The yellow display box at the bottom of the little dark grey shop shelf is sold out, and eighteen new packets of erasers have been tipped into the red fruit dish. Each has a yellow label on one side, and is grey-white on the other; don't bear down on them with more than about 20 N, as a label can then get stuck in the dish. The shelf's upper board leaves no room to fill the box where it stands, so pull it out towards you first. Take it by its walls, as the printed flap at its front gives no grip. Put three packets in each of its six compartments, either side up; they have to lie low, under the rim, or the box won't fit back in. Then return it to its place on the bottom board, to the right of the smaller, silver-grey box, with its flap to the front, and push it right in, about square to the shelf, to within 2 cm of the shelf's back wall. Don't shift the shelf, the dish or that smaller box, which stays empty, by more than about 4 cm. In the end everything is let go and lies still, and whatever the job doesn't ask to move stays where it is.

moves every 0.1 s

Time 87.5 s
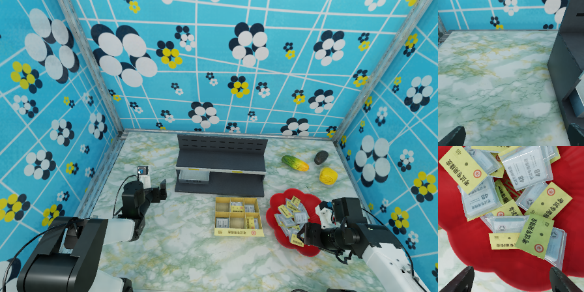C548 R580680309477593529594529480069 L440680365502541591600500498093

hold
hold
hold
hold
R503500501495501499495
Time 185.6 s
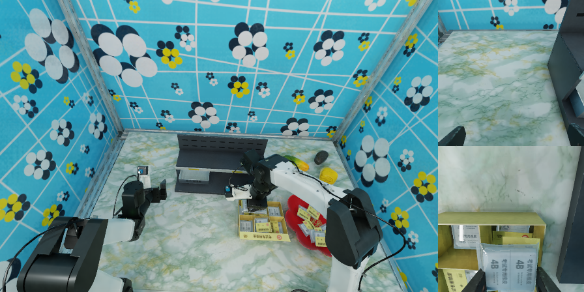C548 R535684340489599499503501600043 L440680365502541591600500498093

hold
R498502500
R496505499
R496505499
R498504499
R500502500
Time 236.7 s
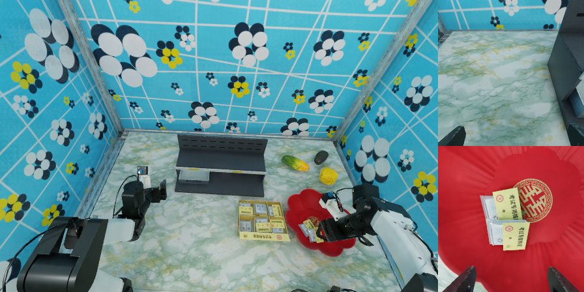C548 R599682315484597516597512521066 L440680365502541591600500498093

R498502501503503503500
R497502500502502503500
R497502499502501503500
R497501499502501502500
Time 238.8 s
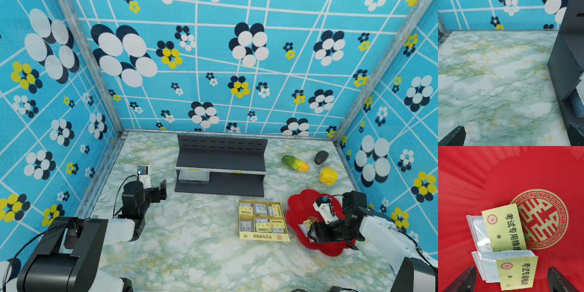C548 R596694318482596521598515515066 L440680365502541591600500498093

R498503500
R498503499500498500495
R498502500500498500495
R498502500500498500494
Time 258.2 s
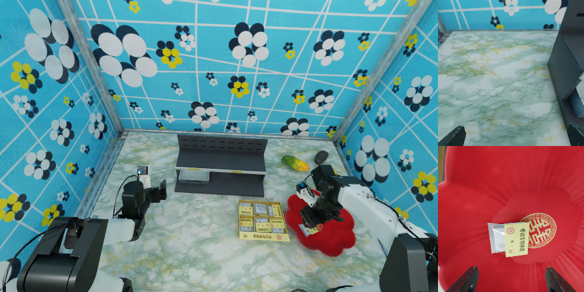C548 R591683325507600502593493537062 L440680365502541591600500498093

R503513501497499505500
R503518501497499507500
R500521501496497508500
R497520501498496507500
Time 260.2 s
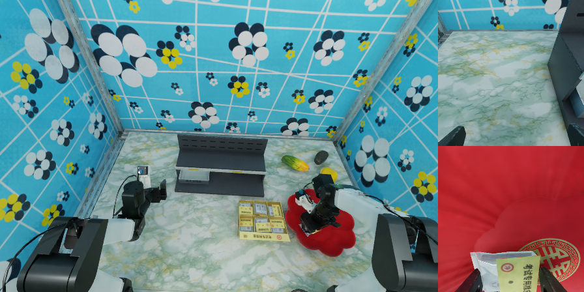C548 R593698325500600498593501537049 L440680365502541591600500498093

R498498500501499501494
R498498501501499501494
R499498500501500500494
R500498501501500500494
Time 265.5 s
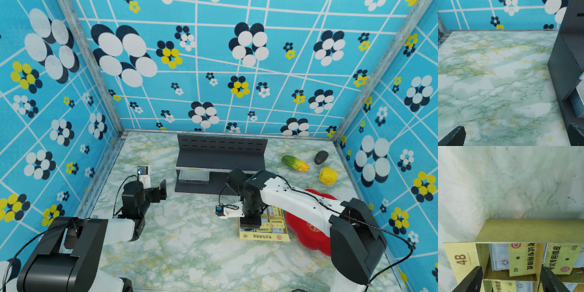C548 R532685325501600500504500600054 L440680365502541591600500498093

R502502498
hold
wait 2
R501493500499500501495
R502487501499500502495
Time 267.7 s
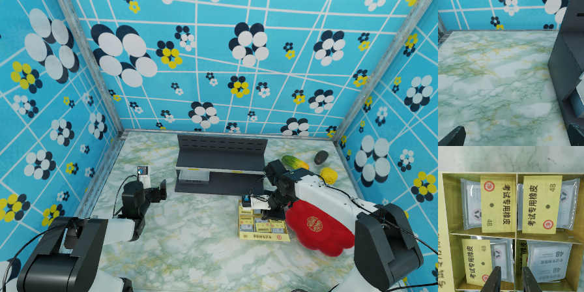C548 R546686332475597498502502600018 L440680365502541591600500498093

R499495502501500502494
R500498501500500501494
R500500501500500500495
hold
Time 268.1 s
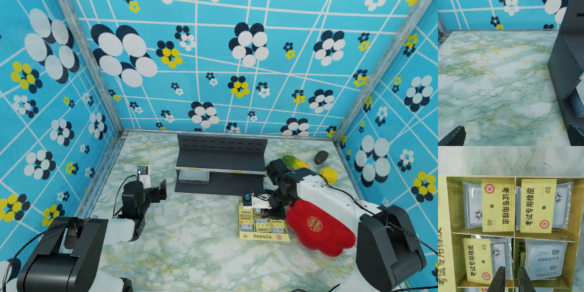C548 R546685332473596499502501600011 L440680365502541591600500498093

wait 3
R500503502
R500506504500502499500
R500510504
R500514503
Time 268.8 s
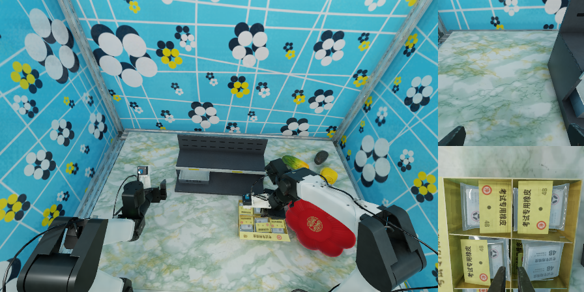C548 R546685333472596501502500600011 L440680365502541591600500498093

R501517501
R502521499
R502518498498501498500
R502514498498501498500
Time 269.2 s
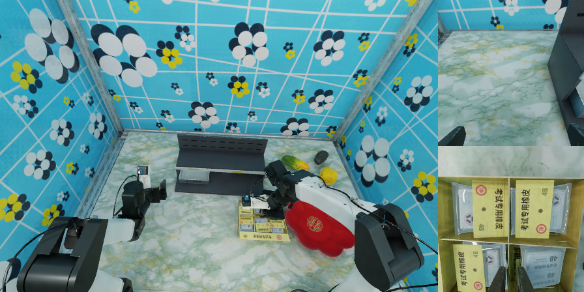C548 R546687333472596501502499600011 L440680365502541591600500498093

R502511498
R503510498498501498500
R503510497498501498500
R503510497498501498500
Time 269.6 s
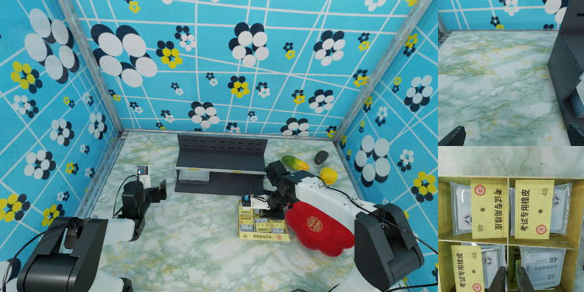C548 R546688333472596501502499600011 L440680365502541591600500498093

R503509497498501498495
R502506499498501498495
R502503500
R501501501
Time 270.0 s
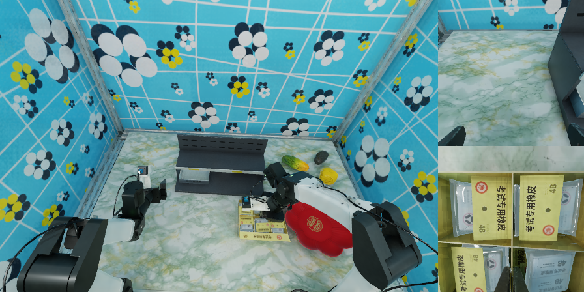C548 R546689332473596500503501600002 L440680365502541591600500498093

hold
R501501501
R502501501500501499496
R502501501
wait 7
R500496500
R500491500
R500485501
R500479502
R499477502
R499475501
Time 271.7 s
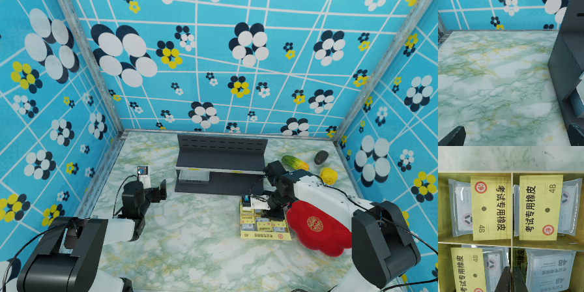C548 R547688332476597499504502600002 L440680365502541591600500498093

R496477501502499503499
R495478502503499504499
R493479503503499505499
R493479503503499505499
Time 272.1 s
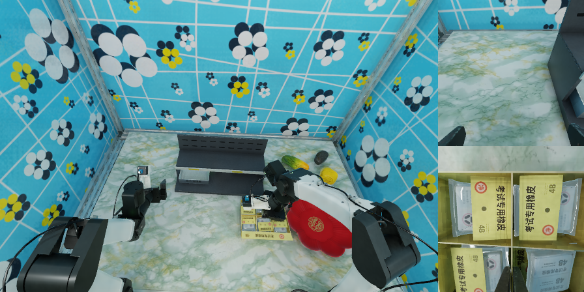C548 R548688332477597498504503600002 L440680365502541591600500498093

R493479503503499505499
R493480503504499505499
R492481504504499505499
R493484503504499505499
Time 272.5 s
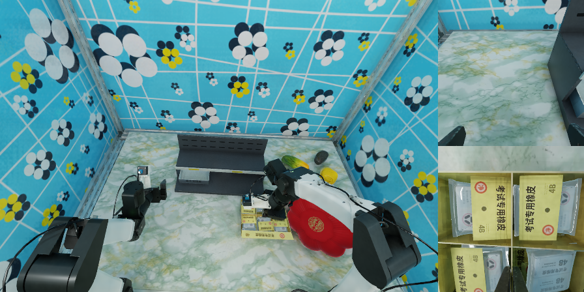C548 R548686332477597498504503600002 L440680365502541591600500498093

R494486503503499505499
R494490502502499504499
R495495500501499503499
R497500499
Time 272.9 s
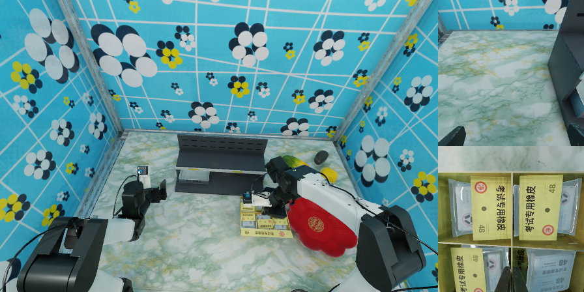C548 R547683333475597500504501600002 L440680365502541591600500498093

hold
hold
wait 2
R494501505
R488501511
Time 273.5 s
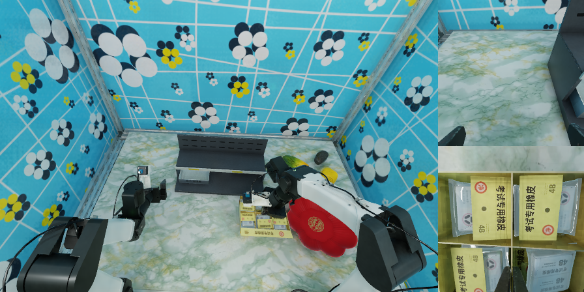C548 R546682333474597500504501600002 L440680365502541591600500498093

R481501518
R474502523
R472507523
R473509520497501498499
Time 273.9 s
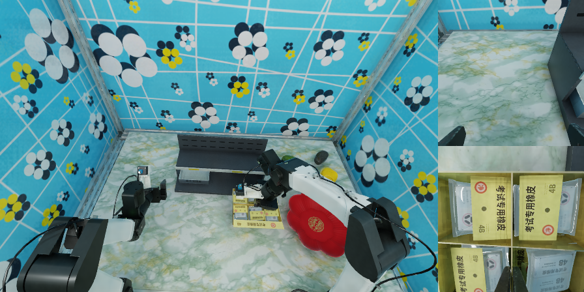C548 R539681340472596503502498600002 L440680365502541591600500498093

R475509519496502498499
R475508519497502498499
R477509520497502498499
R478510521497502498499
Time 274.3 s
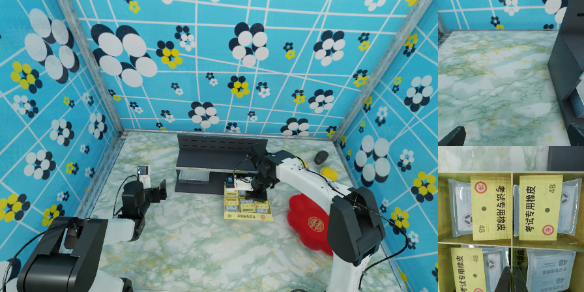C548 R531681348472596502502498600002 L440680365502541591600500498093

R481511524497502497499
R484512525497501497499
R488512526497501497499
R490513527497501497499
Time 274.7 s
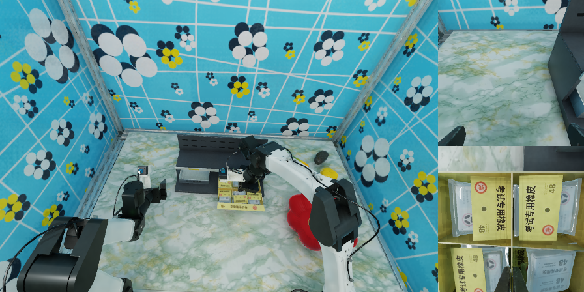C548 R525682357471596502503498600002 L440680365502541591600500498093

R495512524497501497499
R498511522497501497499
R500511519498500497499
R500510523
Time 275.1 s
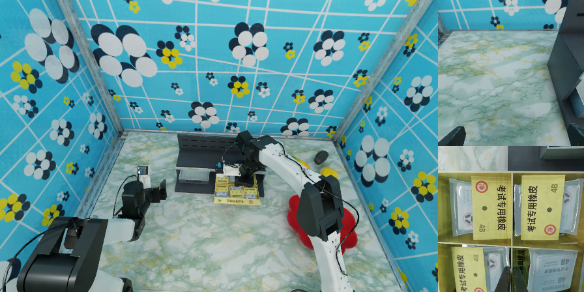C548 R523682363472596500503501600002 L440680365502541591600500498093

R502509520
R504509515
R503509509
R503509506
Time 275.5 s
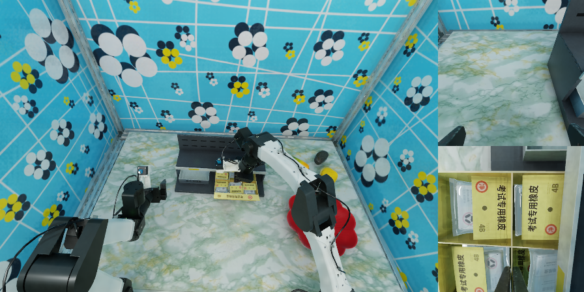C548 R523683367472596501503500600002 L440680365502541591600500498093

R504509503
R503509503
R503511503
R503513503
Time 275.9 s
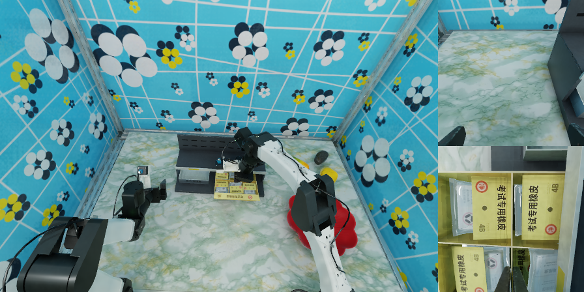C548 R523683367472596500503501600002 L440680365502541591600500498093

R503514503
R503515503
R503515503
R503515503
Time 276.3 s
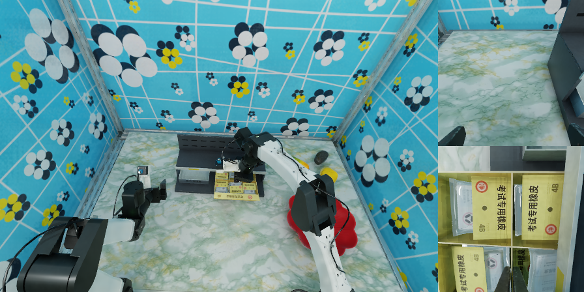C548 R523683367472596501503500600002 L440680365502541591600500498093

R504515502
R504515502
R504515501
R504515501
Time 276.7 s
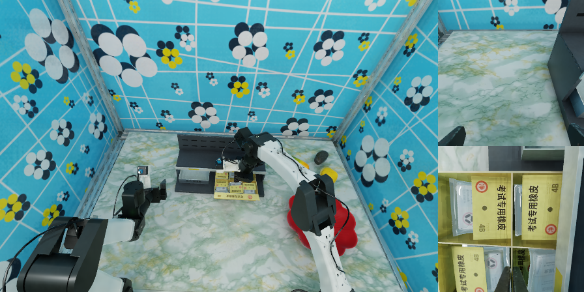C548 R523684367472596501503500600002 L440680365502541591600500498093

R503513501
R503510500
R503505500
R502504500
R502504500
R502504500
R502504500
R502503500
R502503500
R502503500
R502503500
R502503500499500499514
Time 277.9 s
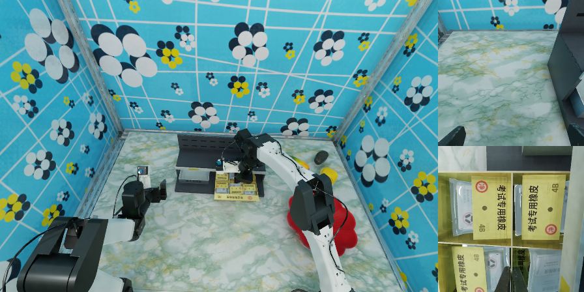C548 R523686368473596500503501600003 L440680365502541591600500498093

R502503500499500499510
R502502500499500499507
R501502497
R500502497
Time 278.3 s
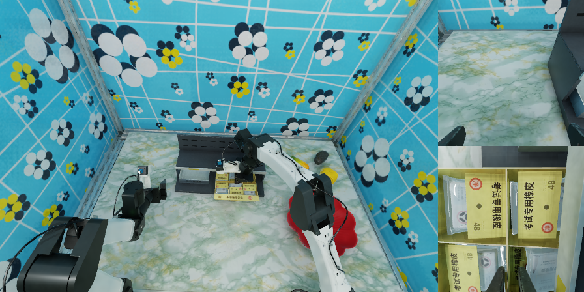C548 R524686368474597501503500600012 L440680365502541591600500498093

R500501497
R500500497
R499497498
R498490500
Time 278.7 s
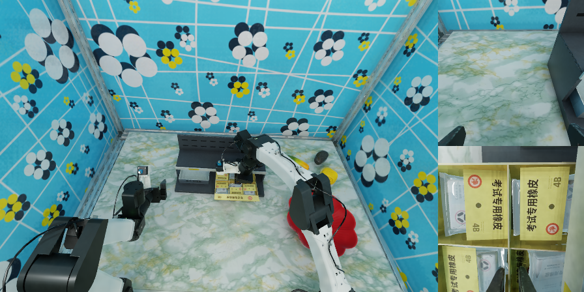C548 R524687368475597500503501600012 L440680365502541591600500498093

R498486500
R498483501
R499484499
R501480496499501500500
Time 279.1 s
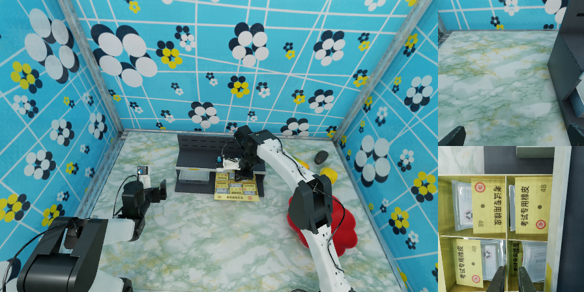C548 R523682369474597501503500600012 L440680365502541591600500498093

R502476493
R510473483498506499500
R517472474498511498500
R532469463498518497495 L506498493500500500460
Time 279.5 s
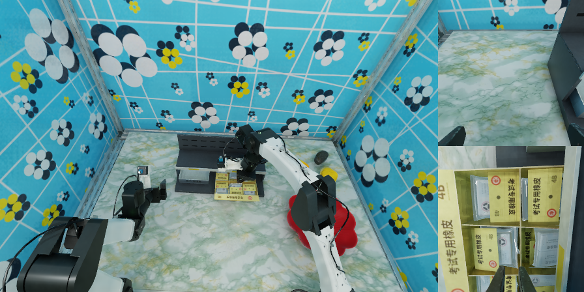C548 R527679363477597497508505600011 L440680365502541591600500498084

R541459462501524497495 L513496486500500500460
R554461471504529497500 L526492471500500500472
R565471480505532496500 L537490459499500500492
R574486484503533495500 L545491449498499500495
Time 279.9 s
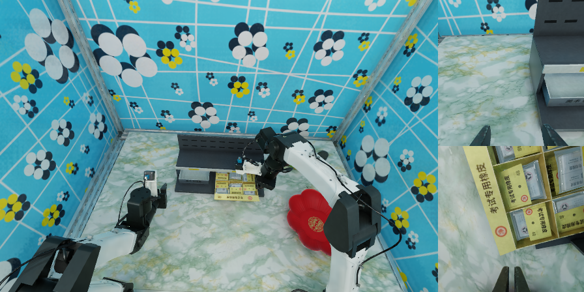C548 R545669351481598500534506594005 L451675357506537593600500493046

R577494486502533494500 L546495445497497500500
R576496486502532493500 L548504448495494501500
R575495485503531493500 L547511453493492503500
R575494484503531493500 L548518466493489504500
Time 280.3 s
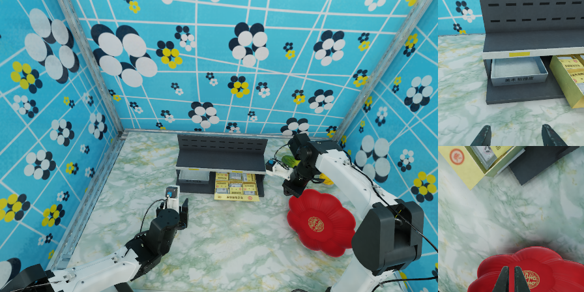C548 R570669345489599503563505577005 L474673340514538591599500485046

R577495482502531493500 L551513480497488504500
R577496482502531493500 L555512493500488502500
R577497480501530492500 L558511499501489501500
R576498479500530492500 L557511502502490500500
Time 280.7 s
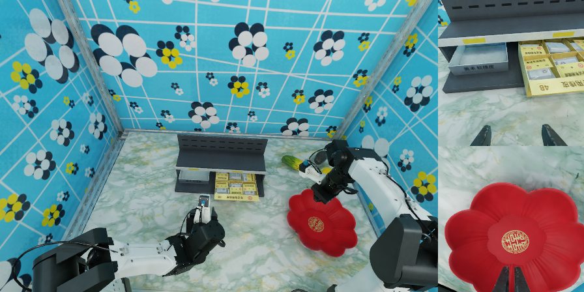C548 R596668339496600505586501552005 L498677336510541591599502488046

R575497478500529492500 L557512502502491501500
R572500478499527492500 L547517501502493502500
R567503479499525492500 L539522501501494503500
R558507482499522493500 L526525504501495504500
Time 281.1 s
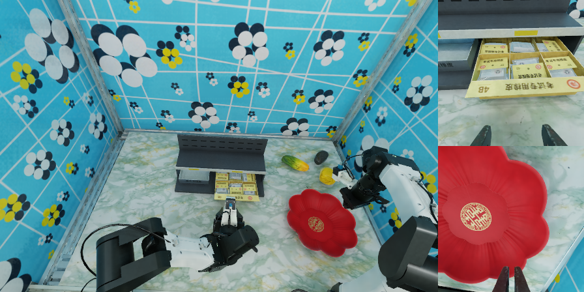C548 R620668332503600503597496524005 L517682337509539592600499491046

R552512485499520493500 L520525508501496504500
R545517489498518494500 L510521513501496504500
R541521492498517495500 L505515518501497503500
R531519494498513495500 L500509520501497502500
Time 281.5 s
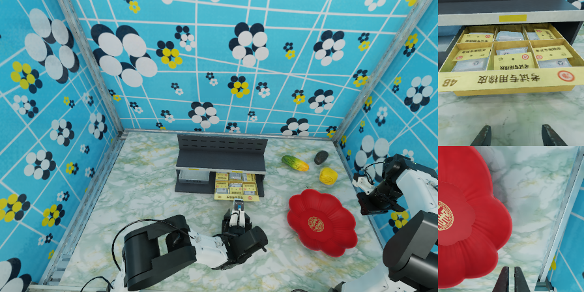C548 R634672328507600500600493505005 L522689339507539592600501492046

R523515496499510496500 L498507522501498503500
R513509498500506496500 L498506515500499503500
R507506498500504497500 L500506508500500503500
R503504498500503498500 L500505503499501503500
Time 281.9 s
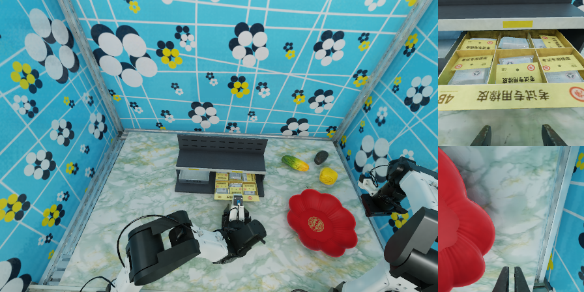C548 R638674328509600500600491500005 L522689344505538592600500494046

R502504497499502498500 L500506502499500503500
R501505497 L499507501499500504500
R501505497 L498507501499500504500
R501504497 L498506501499500504500
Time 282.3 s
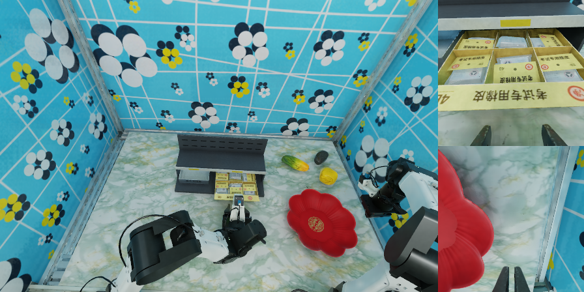C548 R638675327510599499599490499005 L523690344505538592600501494046

L498504501
L498502501
L498502500
L498502499
